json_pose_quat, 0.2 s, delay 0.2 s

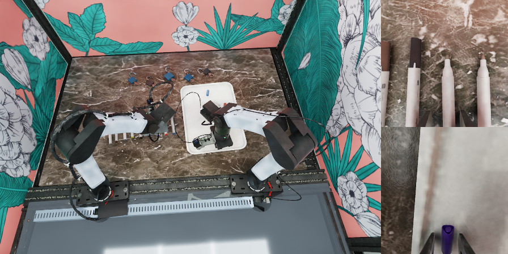R 175 -177 16, 0 -1 -100, 98 22 -1, 25. L 283 100 15, 49 9 -87, 16 -99 -1, 30. Camera -193 -45 888, 47 -1 -88, -6 -100 -2
{"right": {"position": [0.175, -0.177, 0.016], "rotation": [0.002, 0.625, 0.781, -0.005], "gripper": 0.025}, "left": {"position": [0.283, 0.100, 0.015], "rotation": [0.025, -0.963, -0.075, -0.258], "gripper": 0.030}}

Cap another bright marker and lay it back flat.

{"right": {"gripper": 0.026}, "left": {"position": [0.284, 0.098, 0.014], "rotation": [0.021, -0.964, -0.072, -0.257]}}
